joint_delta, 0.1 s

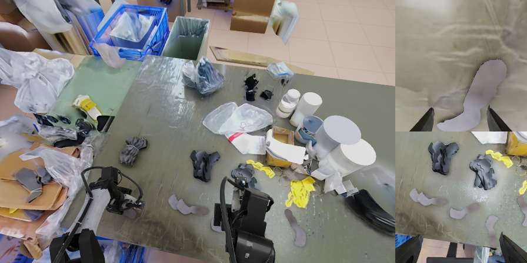R joints -13 77 99 -84 -6 -12, 278 -204 310, 49 0 -87, 2 -100 1, 92. L joints 16 107 72 -54 3 114, 326 246 36, 3 -3 -100, -99 13 -3, 60. Camera 144 -96 963, 54 4 -84, 7 -100 0

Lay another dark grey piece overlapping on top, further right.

L506490483496480514501
